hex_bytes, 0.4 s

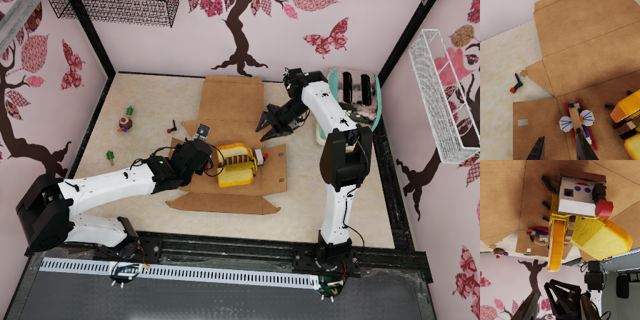R 82 747 526, -66 74 -16, 38 15 -91, 37. L -128 764 478, 7 58 81, 91 30 -29, 27. Camera 915, 2 87 50, 100 -2 0

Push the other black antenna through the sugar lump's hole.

7948057F280285F58E97885A67D98483164C65DB40
